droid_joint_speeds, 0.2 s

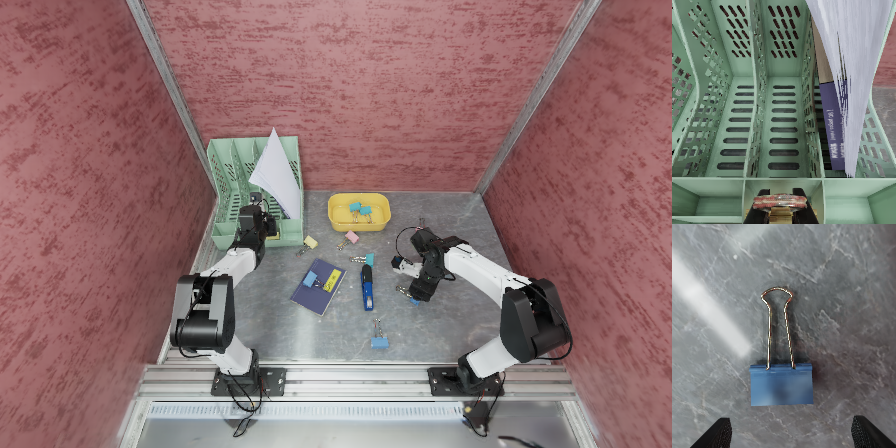R joints 20 91 60 -58 -1 -39, 256 -212 64, 3 0 -100, 85 -53 2, 73. L joints -1 92 53 13 -5 -3, 474 309 158, 89 7 -45, 8 -100 0, 15. Camera -118 71 886, 61 -1 -79, 0 -100 1

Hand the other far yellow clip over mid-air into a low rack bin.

[-0.01, 0.00, 0.00, 0.02, 0.00, -0.01, 0.21, 0.00, -0.01, 0.00, -0.01, 0.00, 0.00, 1.00]
